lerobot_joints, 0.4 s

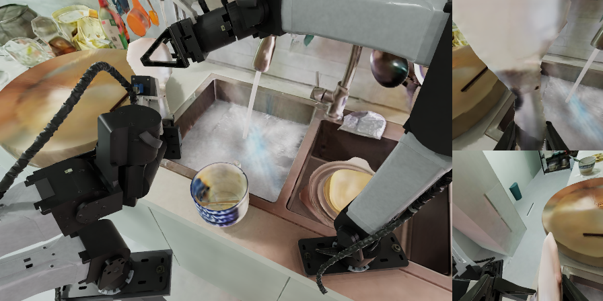R joints 34 88 78 -22 -53 -5, 266 111 477, -2 95 -32, 93 -10 -36, 66. L joints -54 31 19 -9 -45 -14, 230 118 363, 96 -12 -26, -13 -99 -3, 30. Camera -165 11 722, 64 -2 -77, -8 -100 -3
{"right_j1.pos": 34.0, "right_j2.pos": 88.3, "right_j3.pos": 78.4, "right_j4.pos": -22.4, "right_j5.pos": -52.9, "right_j6.pos": -4.5, "right_grip.pos": 71, "left_j1.pos": -53.6, "left_j2.pos": 31.5, "left_j3.pos": 19.3, "left_j4.pos": -9.4, "left_j5.pos": -44.7, "left_j6.pos": -13.6, "left_grip.pos": 32}

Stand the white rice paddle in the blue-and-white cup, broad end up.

{"right_j1.pos": 34.5, "right_j2.pos": 89.3, "right_j3.pos": 77.7, "right_j4.pos": -20.5, "right_j5.pos": -50.8, "right_j6.pos": -3.7, "right_grip.pos": 71, "left_j1.pos": -54.0, "left_j2.pos": 30.7, "left_j3.pos": 19.5, "left_j4.pos": -6.6, "left_j5.pos": -44.6, "left_j6.pos": -13.0, "left_grip.pos": 0}
